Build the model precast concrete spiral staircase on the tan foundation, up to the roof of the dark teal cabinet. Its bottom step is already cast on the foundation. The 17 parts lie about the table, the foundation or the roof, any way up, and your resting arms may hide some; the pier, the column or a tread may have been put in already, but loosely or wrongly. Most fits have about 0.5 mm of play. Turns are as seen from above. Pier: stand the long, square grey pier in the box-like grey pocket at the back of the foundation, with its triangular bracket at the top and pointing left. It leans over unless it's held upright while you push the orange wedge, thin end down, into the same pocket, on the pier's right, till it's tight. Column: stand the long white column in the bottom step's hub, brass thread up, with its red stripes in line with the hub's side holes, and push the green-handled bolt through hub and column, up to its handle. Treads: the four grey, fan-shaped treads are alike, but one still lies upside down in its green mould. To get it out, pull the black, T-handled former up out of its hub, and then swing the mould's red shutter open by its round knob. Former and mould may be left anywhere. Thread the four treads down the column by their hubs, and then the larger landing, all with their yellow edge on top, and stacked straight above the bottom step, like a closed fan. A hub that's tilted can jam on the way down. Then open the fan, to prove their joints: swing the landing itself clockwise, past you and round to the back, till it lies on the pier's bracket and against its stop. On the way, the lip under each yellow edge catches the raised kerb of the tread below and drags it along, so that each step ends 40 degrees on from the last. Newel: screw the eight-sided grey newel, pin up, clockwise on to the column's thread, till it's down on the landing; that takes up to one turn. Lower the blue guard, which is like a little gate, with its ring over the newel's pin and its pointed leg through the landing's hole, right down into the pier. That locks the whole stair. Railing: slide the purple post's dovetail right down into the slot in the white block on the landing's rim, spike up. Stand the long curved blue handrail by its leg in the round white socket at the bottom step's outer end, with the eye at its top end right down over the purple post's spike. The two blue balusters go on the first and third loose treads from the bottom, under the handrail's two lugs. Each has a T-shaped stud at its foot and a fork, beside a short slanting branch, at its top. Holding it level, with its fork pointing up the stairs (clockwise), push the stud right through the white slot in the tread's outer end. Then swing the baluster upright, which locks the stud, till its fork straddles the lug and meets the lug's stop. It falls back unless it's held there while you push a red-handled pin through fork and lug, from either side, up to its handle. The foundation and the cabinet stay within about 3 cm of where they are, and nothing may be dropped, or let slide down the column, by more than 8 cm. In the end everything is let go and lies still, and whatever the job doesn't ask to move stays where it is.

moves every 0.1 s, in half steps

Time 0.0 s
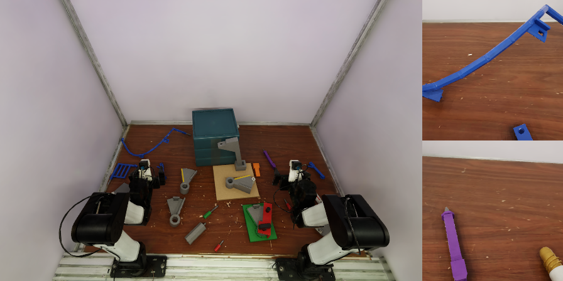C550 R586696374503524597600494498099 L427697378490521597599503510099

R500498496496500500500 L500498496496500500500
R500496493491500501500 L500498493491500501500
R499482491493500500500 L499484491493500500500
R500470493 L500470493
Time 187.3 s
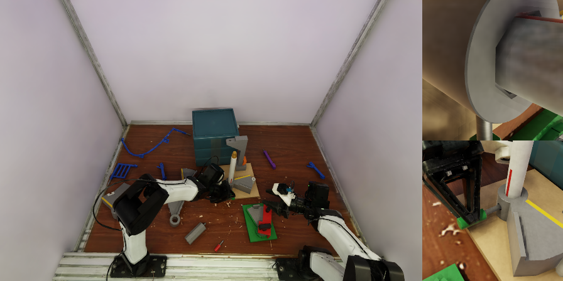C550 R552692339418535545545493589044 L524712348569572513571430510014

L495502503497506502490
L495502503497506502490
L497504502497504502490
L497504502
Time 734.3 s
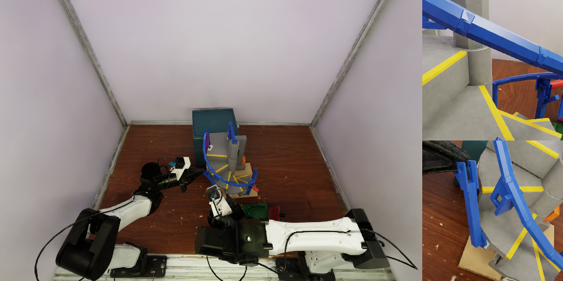C550 R507659322487544589590468529034 L493665352595499531531498405000

L502504492500508500500
L512496485502510499500
L518492480502510499500
L521488477502510499500
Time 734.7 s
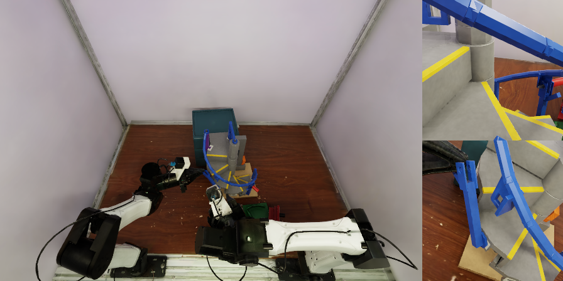C550 R507659322487544589590468529034 L493665352595499531531498405000

L525484475502510499500
L525484475502508499500
L526482474502508499500
L528484473500510500500
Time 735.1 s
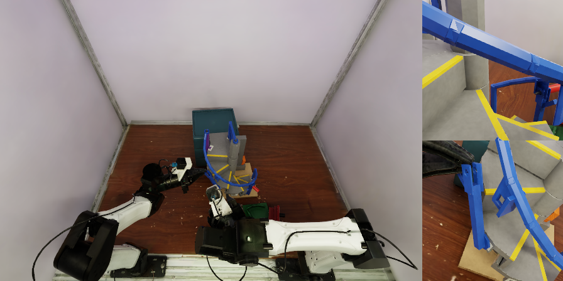C550 R507659322487544589590468529034 L495663351595499531531500405000

L528484473497510499500
L528486473497512499500
L528484473497512499500
L523490476497512499500
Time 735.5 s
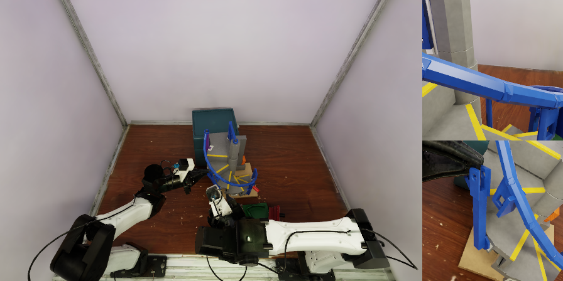C550 R507659322487544589590468529034 L497660348595497530531501405000

L517494482496510500500
L512500485494510501500
L512500488494508501500
L512500488494508501500
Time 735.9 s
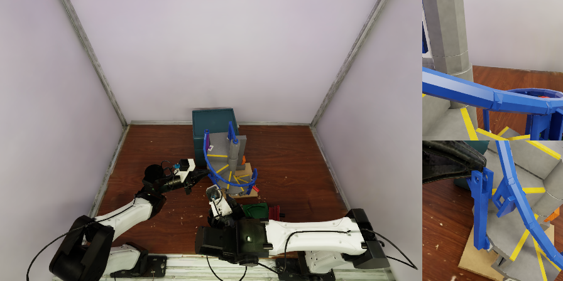C550 R507659322487544589590468529034 L497660348595497530530501405000

L512500488496508500500
L512500488496510500500
L512500488496510500500
L506504491496508500500
L500506496498508501500
L496512498498506501500
L493516500497506502500
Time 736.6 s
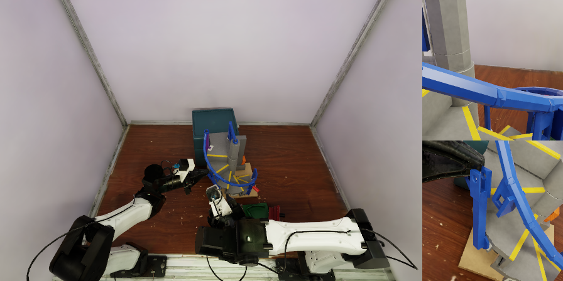C550 R507659322487544589590468529034 L497661348595497531531501405000

L490520499497506502500
L490520499497506502500
L489520497498506501500
L491518496500506500500
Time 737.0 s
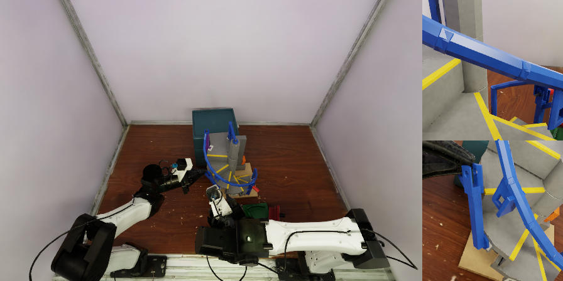C550 R507659322487544589590468529034 L494663350594499533533500406000

L491518496500508500500
L492516495500508500500
L495514491500508500500
L496510490500508500500
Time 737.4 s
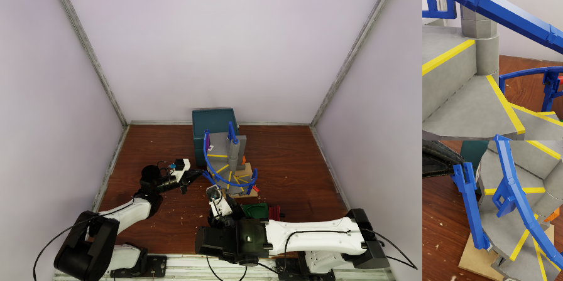C550 R507659322487544589590468529034 L492667352594500535535498406000

L507500484502510499500
L518492480502512499500
L523486476502512499500
L525482473502512499500
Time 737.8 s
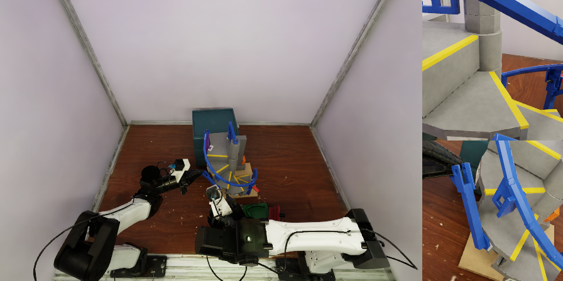C550 R507659322487544589590468529034 L492667352593501537537498407000

L529480471502512499500
L532478468502514499500
L532480468499514498500
L532482468499514498500
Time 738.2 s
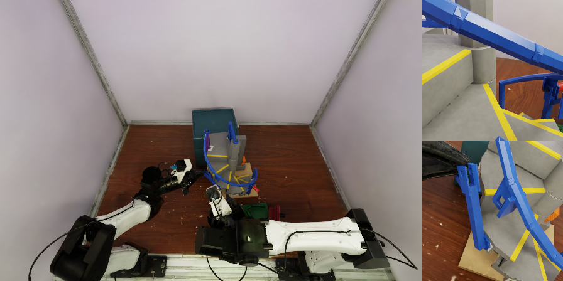C550 R507659322487544589590468529034 L494664351593499537537500407000

L532482468497514499500
L532484471496514500500
L532484471496516500500
L532486471496516500500
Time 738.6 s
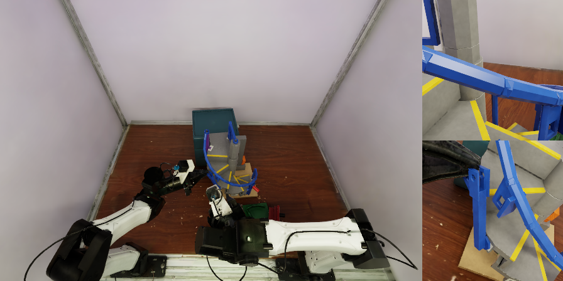C550 R507659322487544589590468529034 L497661348593498535535502407000

L525492475496514500500
L518498480494512501500
L512502488494508501500
L511504491494508501500
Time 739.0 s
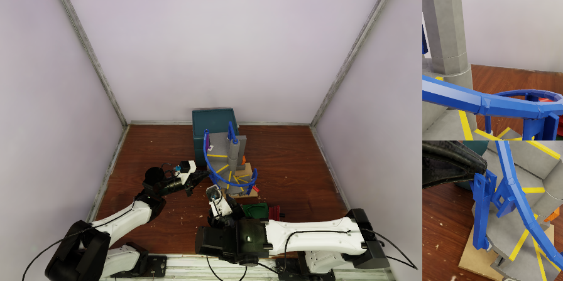C550 R507659322487544589590468529034 L498660347594497533533502406000

L511504491494508501500
L511504491494508501500
L511504491494508501500
L511504491494508501500
L506506494496508500500
L499508498496508500500
L496512500496508500500
L490518504494508501500
L490518504496508500500
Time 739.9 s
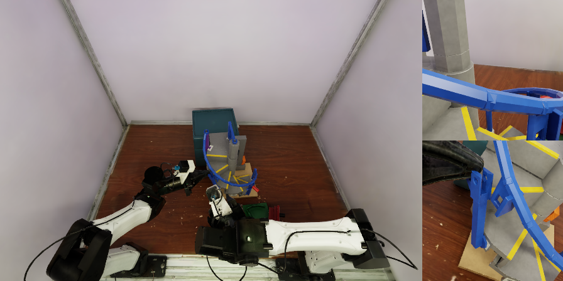C550 R507659322487544589590468529034 L497660348594497533533502406000

L489520505496508500500
L489522502496508500500
L489522502494508501500
L489522502494508501500
